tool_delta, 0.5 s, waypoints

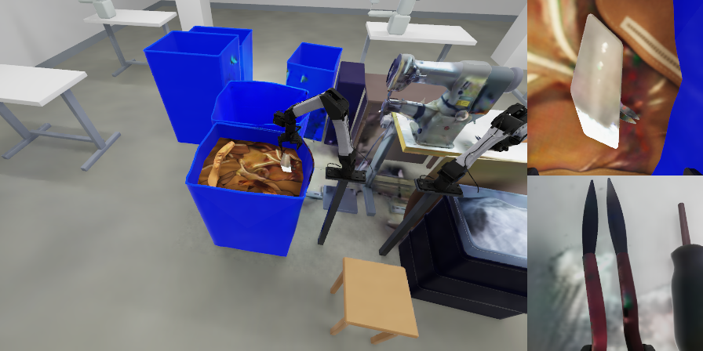R 1292 929 1045, 16 79 59, 97 -2 -23, 29. L 147 939 1059, 4 100 3, 100 -4 4, 89. Camera 951, 0 74 67, 100 1 0

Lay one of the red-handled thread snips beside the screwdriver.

R497491510506502499520 L493478559503497504501
